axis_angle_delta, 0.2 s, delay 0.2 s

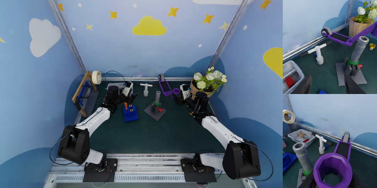R 387 -189 260, 83 52 -20, 53 -85 4, 46. L 402 106 254, 70 -66 -27, -68 -73 0, 57. Camera -142 54 870, 65 0 -76, 0 -100 0

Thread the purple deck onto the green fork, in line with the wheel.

right position: 1.2 4.0 4.1; rotation: 0.06 0.09 -0.99 25.4; gripper: 0.0
left position: 0.0 0.0 0.0; rotation: -0.41 -0.62 -0.67 0.1; gripper: 5.8
